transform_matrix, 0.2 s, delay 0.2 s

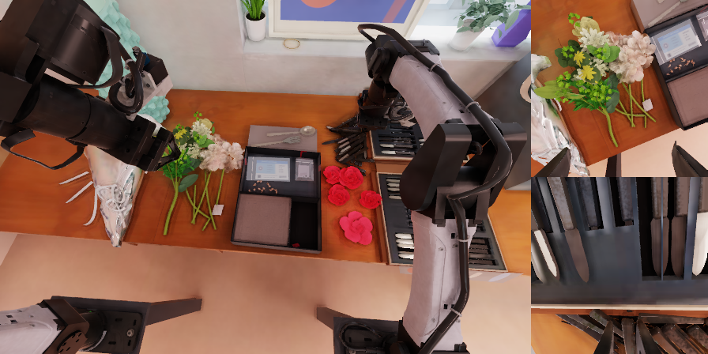R 527 -304 34, 14 -12 -98, -98 14 -16, 16. L 307 146 242, 34 -16 -93, -42 -91 0, 78. Camera 98 -66 572, 43 6 -90, 6 -100 -3
right matrix: -0.160 -0.977 0.141 0.527 -0.982 0.144 -0.122 -0.304 0.099 -0.158 -0.982 0.034; gripper: 0.016
left matrix: 0.841 -0.424 0.337 0.307 -0.394 -0.906 -0.157 0.146 0.371 0.000 -0.928 0.242; gripper: 0.078

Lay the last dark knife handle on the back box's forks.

right matrix: -0.160 -0.977 0.141 0.527 -0.982 0.144 -0.122 -0.303 0.099 -0.158 -0.982 0.034; gripper: 0.000
